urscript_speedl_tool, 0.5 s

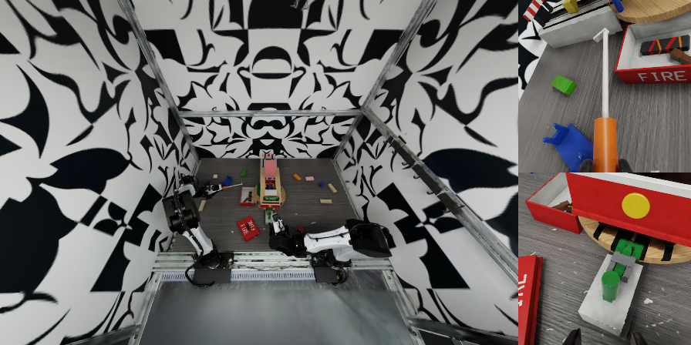R 83 814 281, -32 52 79, 92 -1 38, 31. L -242 792 496, 74 47 48, 22 50 -84, 15. Camera 904, 1 78 62, 100 -1 0

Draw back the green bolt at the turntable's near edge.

speedl(in_tool([0.001, 0.000, 0.001, 0.00, 0.00, 0.00]), a=5) # right
rq_move(165) # right
speedl(in_tool([0.001, 0.000, -0.001, 0.01, 0.01, 0.01]), a=5) # left
rq_move(255) # left
